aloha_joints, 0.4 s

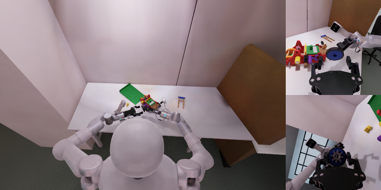R joints 37 32 -46 -72 103 42 32, 512 -11 152, 27 96 7, 35 -3 -94, 53. L joints -54 51 77 -90 -77 -6 -30, 499 33 150, 40 -92 -6, -89 -40 22, 66. Camera -122 -31 1109, 63 4 -78, 4 -100 -1
[-0.935, 0.896, 1.339, -1.567, -1.336, -0.100, -0.518, 0.94, 0.653, 0.560, -0.799, -1.260, 1.796, 0.732, 0.556, 0.77]

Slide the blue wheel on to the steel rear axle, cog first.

[-0.945, 0.852, 1.342, -1.543, -1.329, -0.091, -0.501, 0.96, 0.653, 0.560, -0.799, -1.260, 1.796, 0.732, 0.556, 0.60]
